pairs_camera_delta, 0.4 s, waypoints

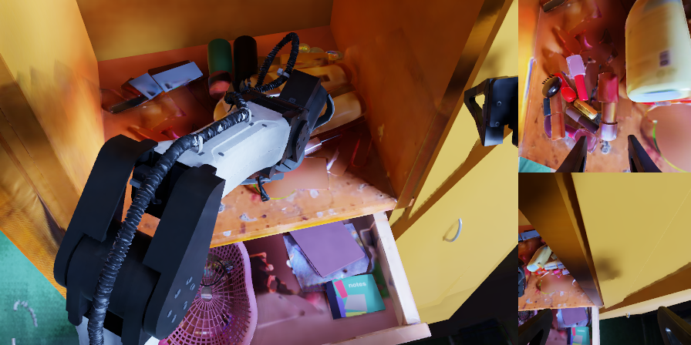R 280 -88 553, -17 -34 92, 98 -14 13, 94. L -49 -10 784, -42 10 90, 90 -7 43, 38. Camera 705, 0 -57 -82

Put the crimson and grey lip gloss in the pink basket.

L: position x=-19 y=+33 z=+48 rotation rx=-2.7 ry=+4.0 rz=-2.6 grip=-1
